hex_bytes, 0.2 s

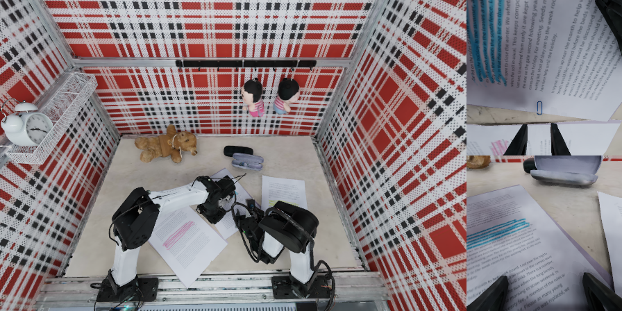R 73 886 406, -15 41 90, 99 2 15, 79. L -75 861 360, 0 100 -1, 73 0 -68, 25. Camera 899, 1 78 63, 100 -1 0

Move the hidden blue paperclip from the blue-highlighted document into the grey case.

7FA80080380080080025C7F580386C7FC7FA7FFBA6
